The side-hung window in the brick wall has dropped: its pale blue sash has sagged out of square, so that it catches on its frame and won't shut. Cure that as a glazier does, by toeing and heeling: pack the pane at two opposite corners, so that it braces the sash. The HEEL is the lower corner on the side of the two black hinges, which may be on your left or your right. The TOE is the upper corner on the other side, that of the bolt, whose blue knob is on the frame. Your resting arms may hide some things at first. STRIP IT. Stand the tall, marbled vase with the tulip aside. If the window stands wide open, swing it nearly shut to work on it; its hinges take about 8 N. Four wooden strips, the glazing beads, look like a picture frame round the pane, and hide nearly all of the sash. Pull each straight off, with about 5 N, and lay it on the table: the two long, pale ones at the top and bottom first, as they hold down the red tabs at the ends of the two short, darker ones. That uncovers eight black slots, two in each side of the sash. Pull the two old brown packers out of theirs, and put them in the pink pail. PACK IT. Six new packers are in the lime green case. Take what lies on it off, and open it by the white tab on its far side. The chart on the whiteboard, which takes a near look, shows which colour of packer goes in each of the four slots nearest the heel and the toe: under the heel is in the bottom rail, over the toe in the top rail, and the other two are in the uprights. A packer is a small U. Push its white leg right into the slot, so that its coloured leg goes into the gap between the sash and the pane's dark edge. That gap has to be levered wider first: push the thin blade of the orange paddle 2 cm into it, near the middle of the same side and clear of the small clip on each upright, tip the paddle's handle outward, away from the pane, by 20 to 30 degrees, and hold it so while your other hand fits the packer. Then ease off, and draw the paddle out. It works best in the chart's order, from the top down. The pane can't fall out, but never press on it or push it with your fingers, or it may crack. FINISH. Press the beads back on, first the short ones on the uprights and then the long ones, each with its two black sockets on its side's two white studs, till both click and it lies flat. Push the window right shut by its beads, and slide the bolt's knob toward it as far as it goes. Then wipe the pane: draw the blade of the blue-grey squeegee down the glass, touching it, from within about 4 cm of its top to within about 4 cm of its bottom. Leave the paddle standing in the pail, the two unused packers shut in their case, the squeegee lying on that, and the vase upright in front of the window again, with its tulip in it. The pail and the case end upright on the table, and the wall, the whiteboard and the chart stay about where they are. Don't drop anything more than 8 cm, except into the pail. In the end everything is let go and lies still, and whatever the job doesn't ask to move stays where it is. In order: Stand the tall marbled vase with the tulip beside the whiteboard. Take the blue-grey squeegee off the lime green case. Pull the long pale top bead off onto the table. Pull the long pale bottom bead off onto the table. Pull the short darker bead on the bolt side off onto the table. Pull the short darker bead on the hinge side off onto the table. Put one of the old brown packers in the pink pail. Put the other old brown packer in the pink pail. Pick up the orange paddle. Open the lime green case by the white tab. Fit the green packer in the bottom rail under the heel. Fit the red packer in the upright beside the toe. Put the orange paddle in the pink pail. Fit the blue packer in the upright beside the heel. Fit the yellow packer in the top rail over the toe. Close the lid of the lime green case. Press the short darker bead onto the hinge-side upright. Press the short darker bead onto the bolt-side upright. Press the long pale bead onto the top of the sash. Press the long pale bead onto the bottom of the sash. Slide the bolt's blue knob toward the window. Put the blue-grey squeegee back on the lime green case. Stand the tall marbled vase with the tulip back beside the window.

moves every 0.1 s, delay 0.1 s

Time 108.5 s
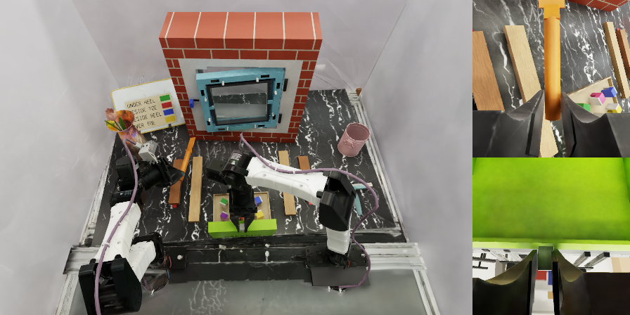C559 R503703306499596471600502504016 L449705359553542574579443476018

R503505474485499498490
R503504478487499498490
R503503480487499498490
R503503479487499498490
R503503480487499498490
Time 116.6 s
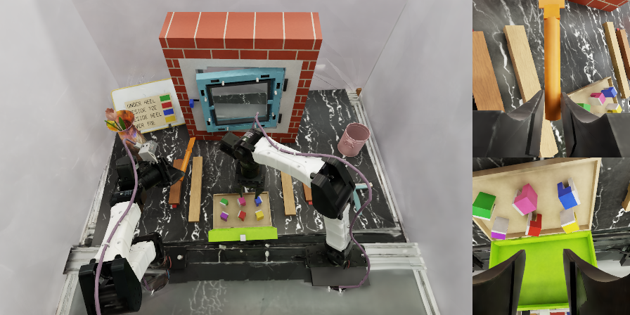C559 R508714339503600498599497488044 L449705359553542574579443476018

R450502505502519504500
R461501503501514503500
R465503500500514502500
R468502501501513502500
R466502501501513503500
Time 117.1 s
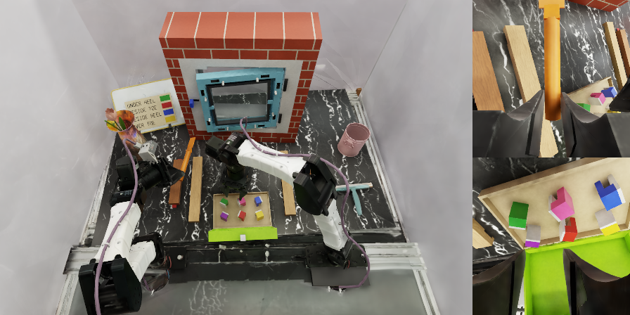C559 R496718341501600498597498474044 L449705359553542574579443476018

R470503499500512502500
R478500497500508502500
R484500498500506502500
R489501499501505502500
R490503499501504502500
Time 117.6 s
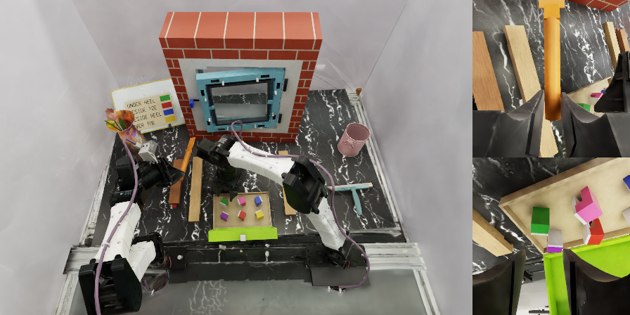C559 R489721341501600498594498465044 L449705359553542574579443476018

R490505499501503502500
R491508497
R493510496
R494511496
R495509496
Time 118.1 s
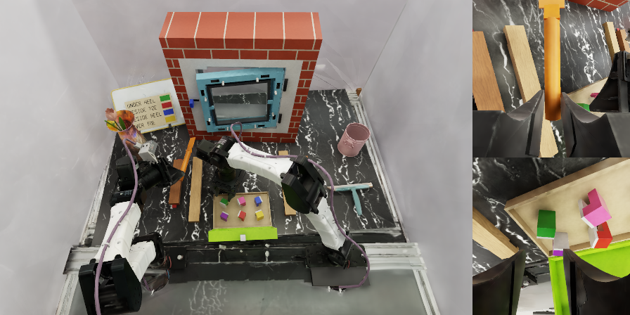C559 R488723342500600499593500463044 L449705359553542574579443476018

R495506497
R495503497
R495501496
R496501496
R496501496
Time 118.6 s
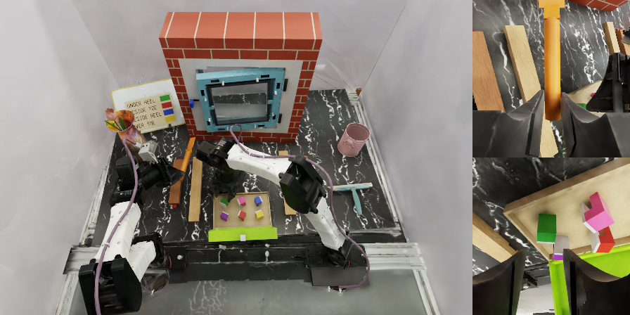C559 R487725342500600499593500463044 L449705359553542574579443476018

R497501496
R498500498
hold
hold
hold
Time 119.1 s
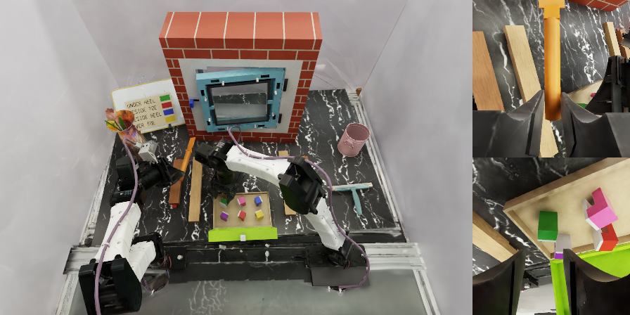C559 R487725341500600499592500462044 L449705359553542574579443476018

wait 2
R500505500500505501500
R501510500500509501500
R502510499500508500500
R500507500500507501500
R497502501501504502500
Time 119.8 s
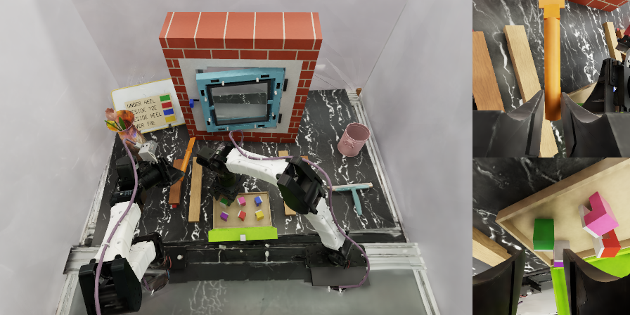C559 R487729340501600498590498457044 L449705359553542574579443476018

R499504501501503502500
R500505500
R500506500
R499505501
R499503501
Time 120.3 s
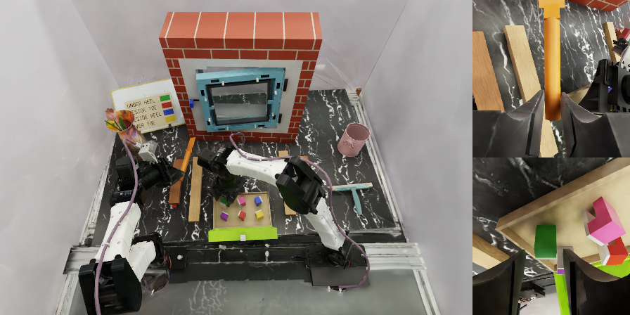C559 R487732341500600499589500454044 L449705359553542574579443476018

hold
hold
hold
R502500499
R502499499
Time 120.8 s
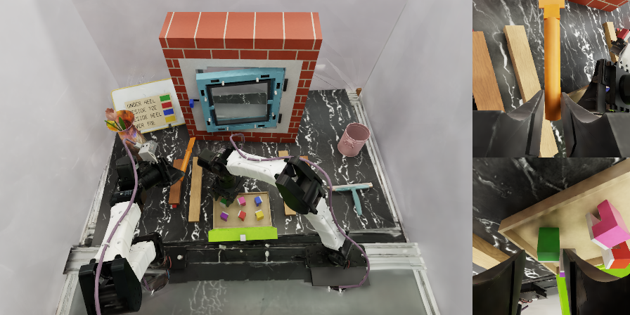C559 R486733341499600499589501454044 L449705359553542574579443476018

R501498499
R500497500500500501460
R500497500500500501460
R500497500500500501468
R499497499500500501477
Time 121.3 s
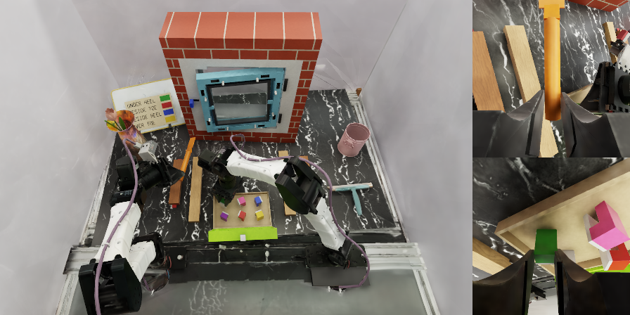C559 R487733341500600499589500454023 L449705359553542574579443476018

R499497499500500501477
R500497499500500501477
R500497500
R500497500
R499497500
R499497499
R499497500
R500497500
R500498501
R500498500
R500498500
hold
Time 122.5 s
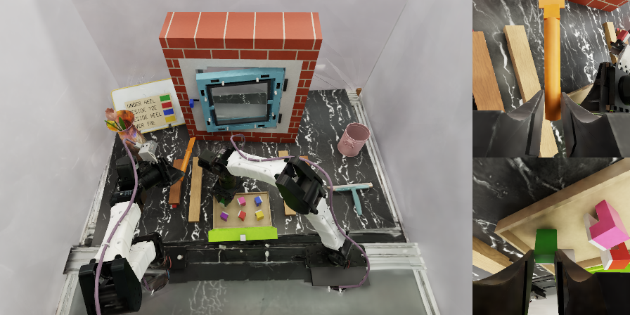C559 R487733340499600499589500454023 L449705359553542574579443476018

hold
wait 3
R501486500
R501471500
R502460502502499499490
R502453506505499499490
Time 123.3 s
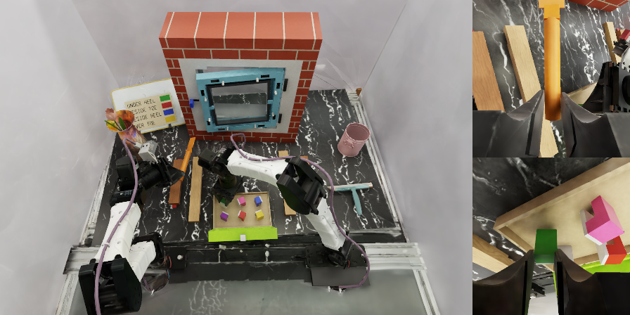C559 R487730340499600499589500454023 L449705359553542574579443476018

R510461512511497497490
R519474518516496494490
R525485524522494491490
R527492529525492490490
R527496533528491489490
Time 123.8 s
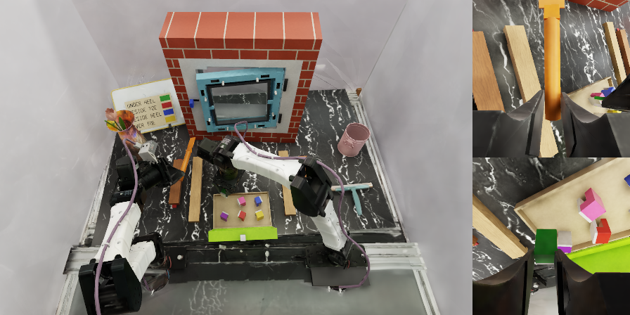C559 R490717345500599512590505456023 L449705359553542574579443476018

R524497536530491490490
R520496540531490491490
R518494541532490492490
R517491543533490492490
R517490544534491492490
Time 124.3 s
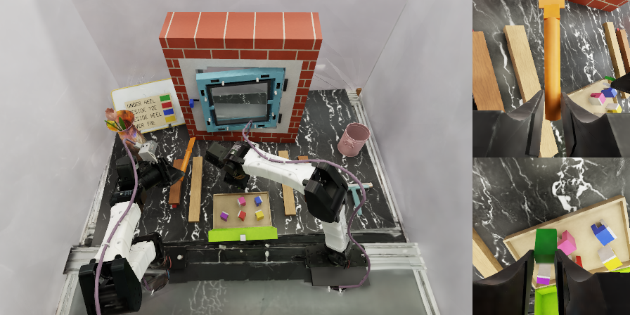C559 R501716353508591540594506466024 L449705359553542574579443476018

R516488545534491492490 L500486502499499507490
R515487545535491493490 L500471504498499515490
R508488538527494495490 L500472504498499514490
R507486537527494495490 L512479502496499517490
R506484539528495495490 L521497498490496519490
